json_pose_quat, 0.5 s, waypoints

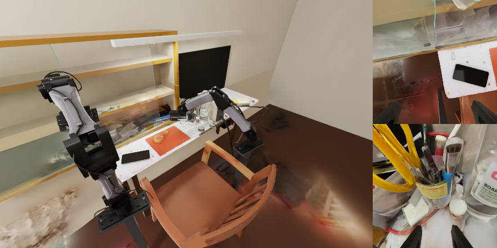R 411 -207 66, 55 -68 -48, -82 -56 -13, 39. L 273 444 307, 48 0 -88, 0 -100 0, 90. Camera -402 326 689, 70 -42 -58, -51 -86 0
{"right": {"position": [0.411, -0.207, 0.066], "rotation": [0.185, 0.747, -0.429, 0.472], "gripper": 0.039}, "left": {"position": [0.273, 0.444, 0.307], "rotation": [0.001, -0.969, 0.000, -0.246], "gripper": 0.090}}

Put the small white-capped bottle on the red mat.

{"right": {"position": [0.405, -0.234, 0.058], "rotation": [0.228, 0.738, -0.435, 0.463], "gripper": 0.038}, "left": {"position": [0.274, 0.444, 0.307], "rotation": [0.001, -0.969, 0.000, -0.245]}}
